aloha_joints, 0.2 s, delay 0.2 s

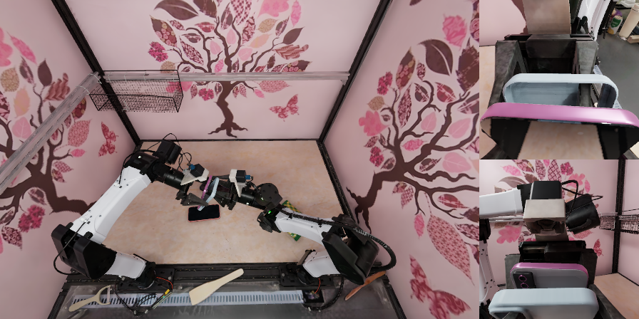R joints 45 79 37 61 -32 13, 219 38 322, 20 94 27, 98 -20 -4, 49. L joints -23 84 86 -72 59 66, 210 57 291, -18 -85 -50, -98 20 2, 74. Camera -130 -45 877, 64 -2 -77, -2 -100 0
[-0.399, 1.468, 1.495, -1.256, 1.021, 1.159, 0.80, 0.783, 1.384, 0.639, 1.068, -0.551, 0.219, 0.53]

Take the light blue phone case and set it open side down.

[-0.403, 1.467, 1.496, -1.269, 1.017, 1.160, 0.94, 0.780, 1.384, 0.638, 1.065, -0.546, 0.218, 0.07]
